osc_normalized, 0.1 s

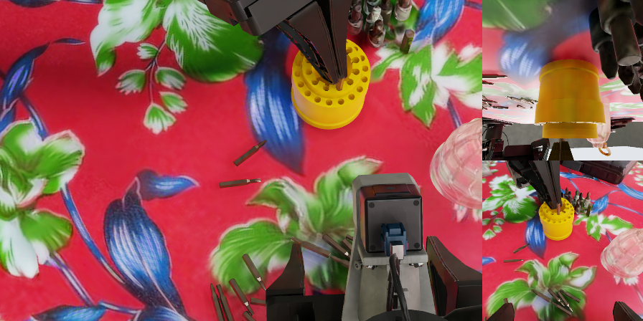R 229 52 66, 48 70 -53, 82 -57 0, 78. L 291 165 66, -1 -67 -75, 100 0 -2, 3. Camera 43 -74 833, 20 27 -94, 80 -60 0

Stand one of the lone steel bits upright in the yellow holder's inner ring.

[0.000, 0.000, 0.000, 0.000, 0.000, 0.000, -0.67, 0.002, 0.000, -0.001, 0.000, 0.000, 0.000, 0.65]
